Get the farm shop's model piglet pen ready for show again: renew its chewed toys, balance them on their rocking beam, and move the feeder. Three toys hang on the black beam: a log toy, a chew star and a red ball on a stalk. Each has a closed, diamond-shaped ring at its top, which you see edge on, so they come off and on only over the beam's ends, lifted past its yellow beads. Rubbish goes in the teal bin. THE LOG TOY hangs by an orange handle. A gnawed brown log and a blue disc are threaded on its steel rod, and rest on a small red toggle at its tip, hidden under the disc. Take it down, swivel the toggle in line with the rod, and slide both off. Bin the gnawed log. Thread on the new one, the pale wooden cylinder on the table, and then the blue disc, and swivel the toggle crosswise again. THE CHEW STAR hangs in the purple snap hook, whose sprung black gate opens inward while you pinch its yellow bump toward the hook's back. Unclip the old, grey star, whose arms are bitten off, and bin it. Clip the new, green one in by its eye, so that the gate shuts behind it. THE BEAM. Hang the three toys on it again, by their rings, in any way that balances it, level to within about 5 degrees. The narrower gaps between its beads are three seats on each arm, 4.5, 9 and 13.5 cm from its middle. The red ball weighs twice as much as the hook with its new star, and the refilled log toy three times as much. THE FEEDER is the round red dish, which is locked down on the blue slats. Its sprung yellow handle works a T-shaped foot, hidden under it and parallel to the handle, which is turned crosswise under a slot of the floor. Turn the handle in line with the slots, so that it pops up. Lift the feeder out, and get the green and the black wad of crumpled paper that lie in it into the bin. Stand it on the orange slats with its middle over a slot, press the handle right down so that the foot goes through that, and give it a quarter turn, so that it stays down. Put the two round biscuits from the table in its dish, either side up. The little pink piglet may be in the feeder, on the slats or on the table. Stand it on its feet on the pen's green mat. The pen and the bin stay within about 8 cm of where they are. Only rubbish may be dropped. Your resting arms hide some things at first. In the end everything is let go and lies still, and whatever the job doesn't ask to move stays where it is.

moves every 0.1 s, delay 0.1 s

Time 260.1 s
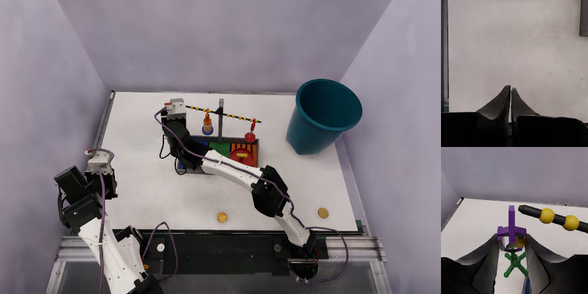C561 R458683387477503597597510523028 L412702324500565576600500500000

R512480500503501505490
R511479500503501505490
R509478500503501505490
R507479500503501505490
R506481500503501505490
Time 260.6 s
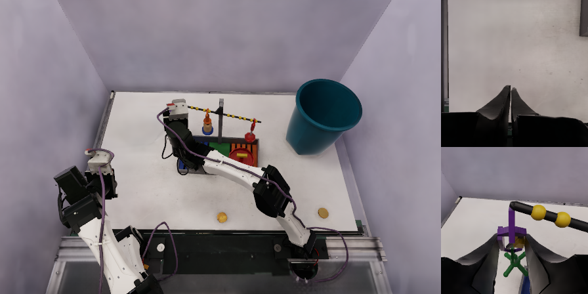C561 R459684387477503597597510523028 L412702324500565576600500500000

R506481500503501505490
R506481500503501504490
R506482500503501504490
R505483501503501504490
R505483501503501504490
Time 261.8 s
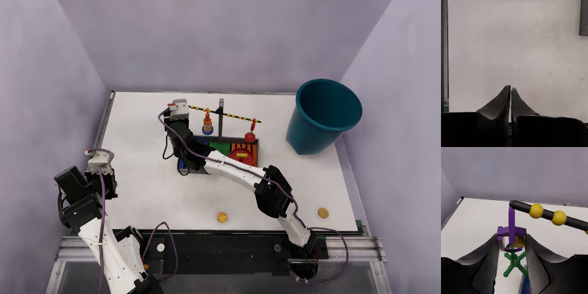C561 R460683386476503597597510524028 L412702324500565576600500500000

R503489502502501503490
R503492502
R503498502
R501510502498502497490
R493530501495500491490
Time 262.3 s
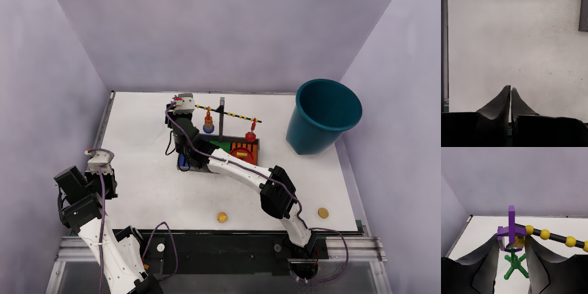C561 R463671387478494597595519523028 L412702324500565576600500500000

R491533501495499491490
R492532501495499491490
R500500500500500500490
hold
hold
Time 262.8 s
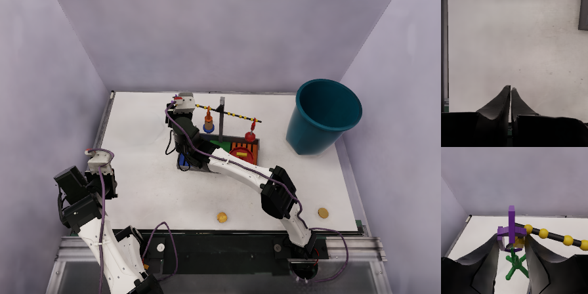C561 R463671387478494597596519522028 L412702324500565576600500500000

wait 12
R498501496
R495500493
R492500488
R489499484
R486500483501501500490
R484501484
R479505486502499500490
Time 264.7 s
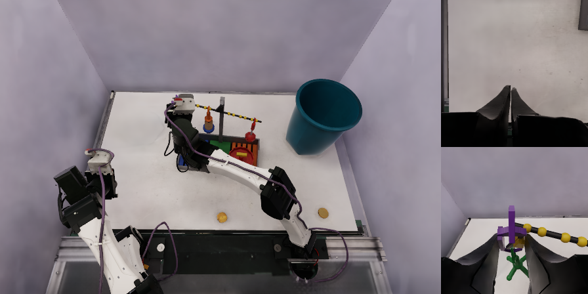C561 R463669385482493598596520519028 L412702324500565576600500500000

R475512490502498500490
R472523495501498499490
R470530498501498497490
R470531498501498497490
R470528496501498497490
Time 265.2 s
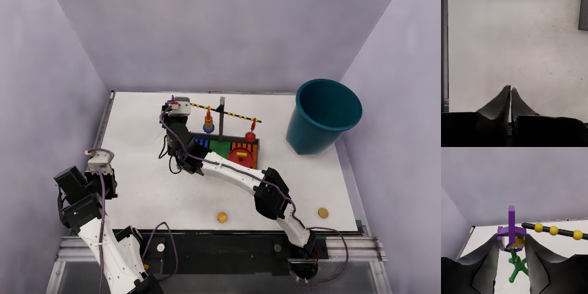C561 R460669385486488598596524517028 L412702324500565576600500500000

R475521494501497497490
R479516492500496497490
R483513491499495496490
R484512492499495496490
R484513492499495496490
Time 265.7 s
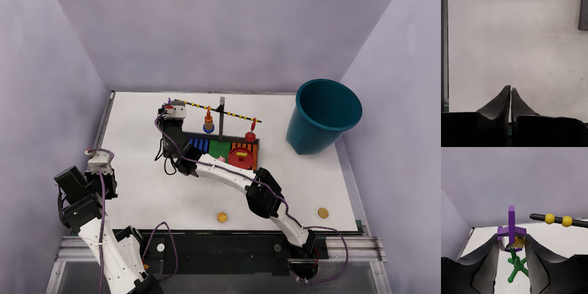C561 R457672386488486598596524515028 L412702324500565576600500500000

R484513492498495496490
R485512493498496496490
R487512495498496496490
R491511498499497496490
R496509500499498497490
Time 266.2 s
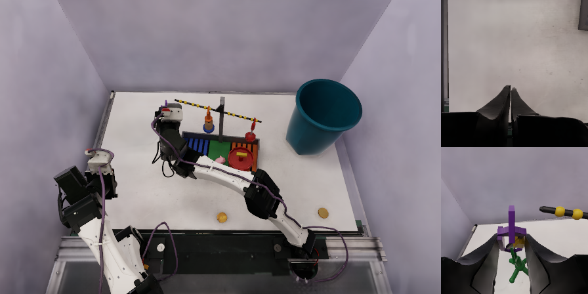C561 R453674383485486598596523518028 L412702324500565576600500500000

R499505501
R501503501
R502502501
R502502501
R502502501
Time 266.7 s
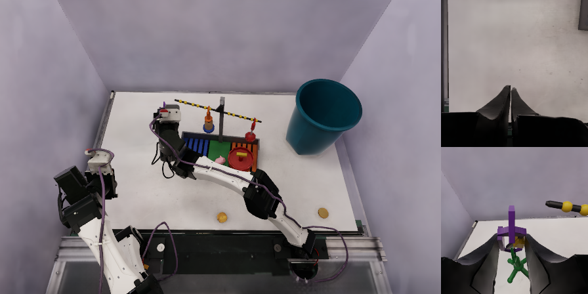C561 R452675383483487598596521519028 L412702324500565576600500500000

R501502501
R501502500
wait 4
R501498500
R501498500
R500498503500499500490
R500498506500497500490
R500497510501496500490
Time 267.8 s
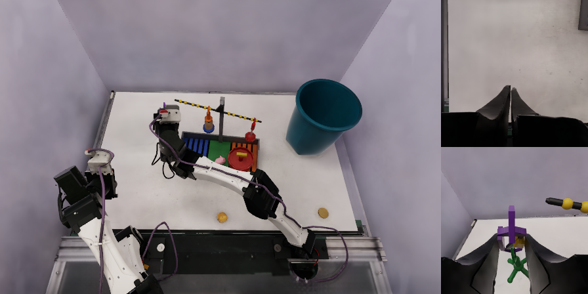C561 R452676383483488598596521520028 L412702324500565576600500500000

R500498513501495500490
R502498516501495500490
R502499517501494500490
R501499516500494500490
R501500514500494500490
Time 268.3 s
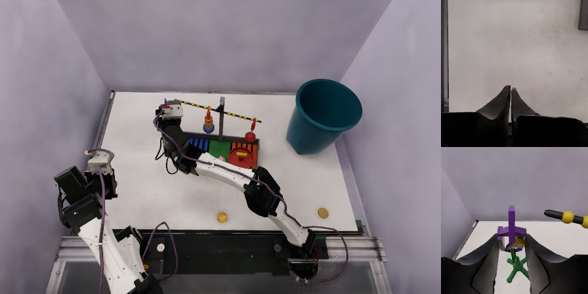C561 R453675388478487597595519524028 L412702324500565576600500500000

R504501512499497501490
R507501510499500502490
R509501507498503503490
R510501505498505503490
R508499503498505503490
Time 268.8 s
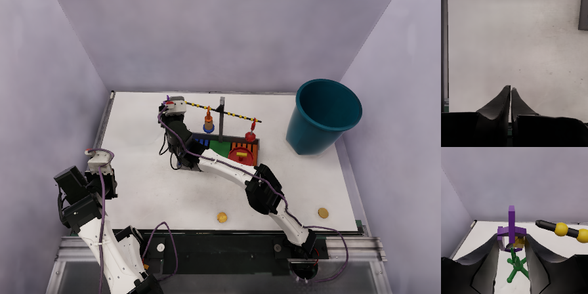C561 R454676391476487596595519526028 L412702324500565576600500500000

R507499503498504503490
R505498502498503503490
R504498502499502503490
R504497502499502503490
R504496502500502503490
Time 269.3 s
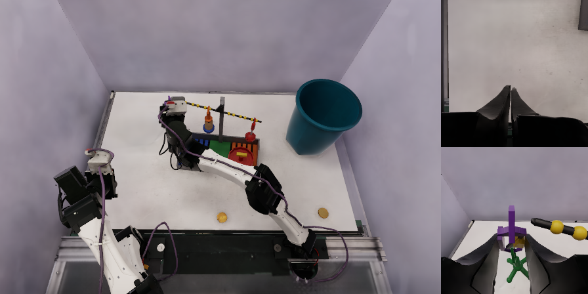C561 R455677392478488597595519524028 L412702324500565576600500500000

R503496502
R502496501
R502496501
R501495501
R501496501
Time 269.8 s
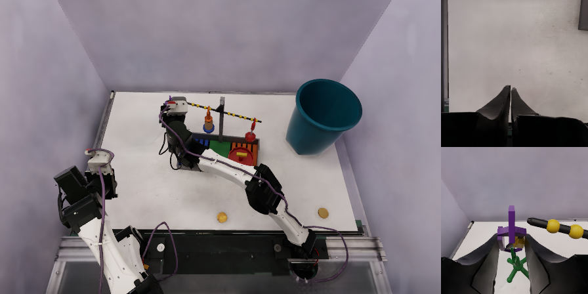C561 R456677392480488597595521522028 L412702324500565576600500500000

R500496501
R500496501
R500496500
R500497500
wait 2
R504500501499502500490
R507500501499505501490
R511501501498507501490
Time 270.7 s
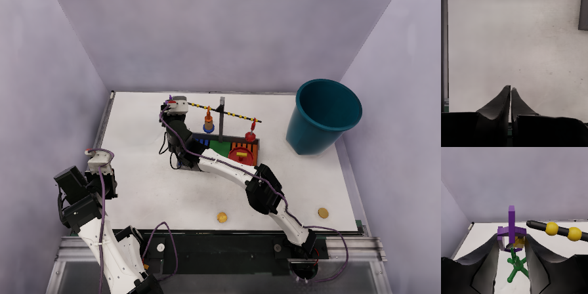C561 R456676392481488597595521522028 L412702324500565576600500500000

R513502501498508502490
R513504500498509501490
R513505499497509501490
R511505499498508501490
R509505498498507500490
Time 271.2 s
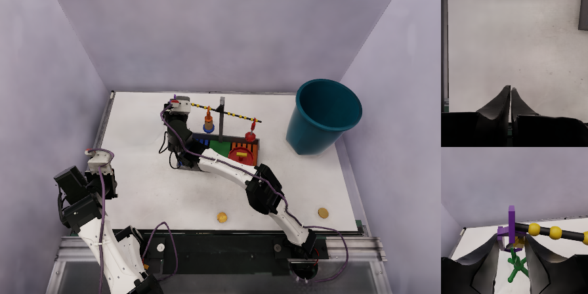C561 R461676393491489599596524512028 L412702324500565576600500500000

R505504497498504500490
R502503497
R499503497
R499503496
R498503497
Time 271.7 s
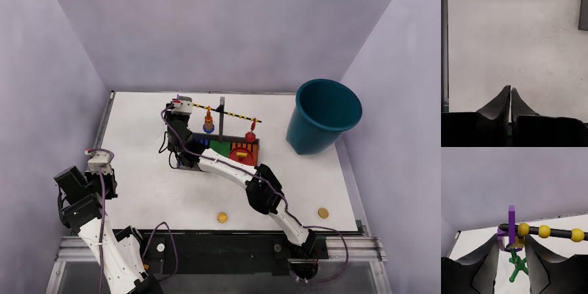C561 R463677393495490599597525507028 L412702324500565576600500500000

R498503497
R499502497
R499502498
hold
hold
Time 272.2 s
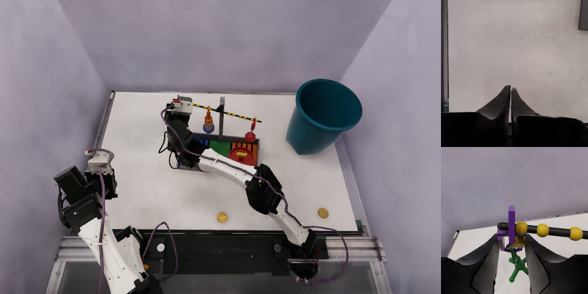C561 R463677393496491599597524506028 L412702324500565576600500500000

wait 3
R502502498499502500490
R505504497498504501490
R507505497498506501490
R508505496498506500490
R509504497498507500490
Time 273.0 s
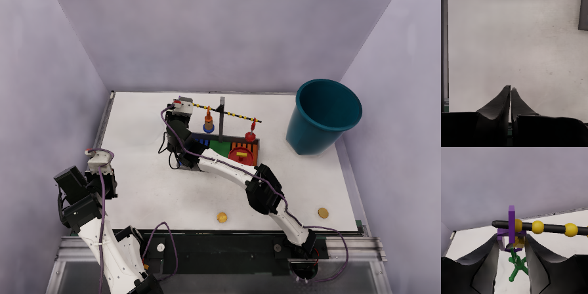C561 R464678393499492600597525503028 L412702324500565576600500500000

R509505497498507499490
R509504498498506499490
R508503498499505499490
R505502498499503499490
R503502498
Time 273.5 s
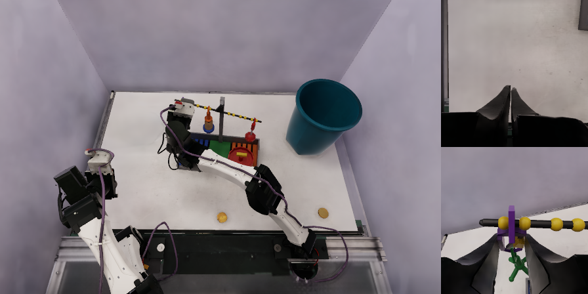C561 R468679392506494600597524495028 L412702324500565576600500500000

R502504498498502498490
R502507498497502497490
R502510497496501495490
R501510497496501494490
R501513497495501492490
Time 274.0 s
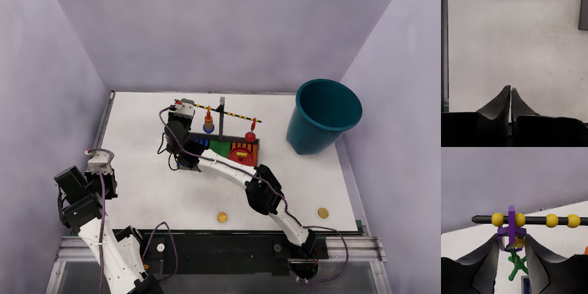C561 R469681392508496600597522493028 L412702324500565576600500500000

R503515497495501490490
R504517496494501488490
R504519496493501487490
R505520496492501486490
R505520495492501486490
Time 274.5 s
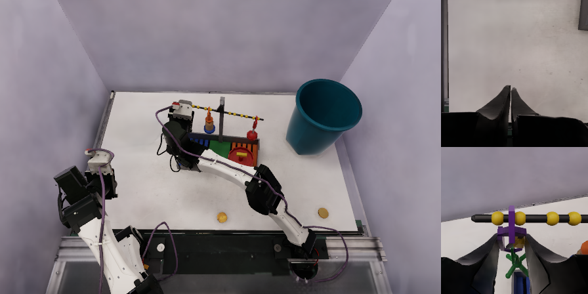C561 R470686392509501600599512491028 L412702324500565576600500500000

R505517496494501488490
R504513496495501491490
R503508497497500493490
R502506497498500495490
R501503498499500496490
